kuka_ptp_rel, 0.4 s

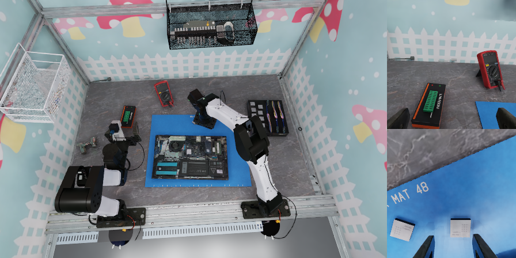R joints 31 131 108 -60 9 55, 413 -82 28, 17 -7 -98, -41 -91 0, 43. L joints -3 88 12 74 1 -4, 368 284 138, 100 -7 -5, -7 -99 8, 94. Camera -95 10 948, 47 -3 -88, -6 -100 0

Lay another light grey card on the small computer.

R: PTP_REL {A1 0.05, A2 -0.14, A3 -0.18, A4 0.23, A5 0.09, A6 0.14}
R: GRIP(43.7)
